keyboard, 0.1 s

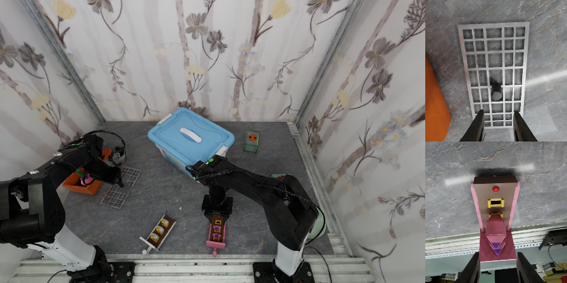R 23 708 211, 2 92 -39, 99 -8 -13, 41. L -412 731 384, 8 99 12, 96 -4 -29, 34. Camera 803, 0 77 63, 100 -1 0

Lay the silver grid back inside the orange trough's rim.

L> d1 f1 x1
